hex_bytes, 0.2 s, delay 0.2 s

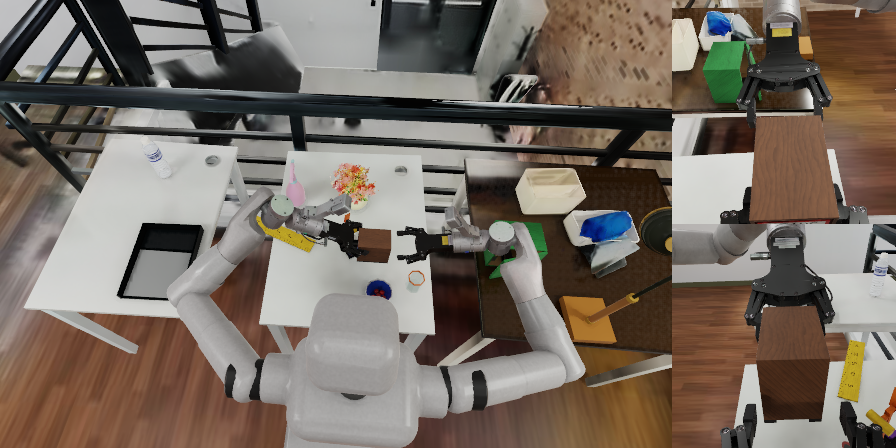R 184 926 497, -96 26 7, 7 0 100, 69. L 75 912 501, 88 47 -6, -7 0 -100, 60. Camera 1279, 0 85 52, 100 0 0

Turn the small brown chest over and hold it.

8057FB8EA800800800000800800800800800800542
